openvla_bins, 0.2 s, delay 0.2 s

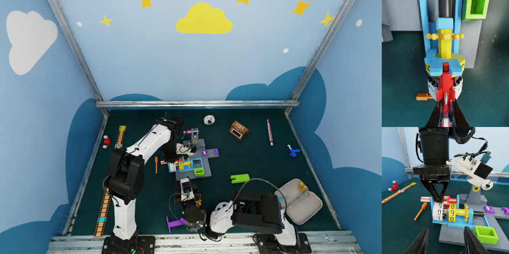R -37 231 823, -28 -72 63, 96 -20 19, 48. L -88 155 908, 1 63 77, 15 76 -63, 12. Camera 906, 2 -63 -78

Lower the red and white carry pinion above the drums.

141 122 137 119 130 110 156 126 131 124 123 126 129 65
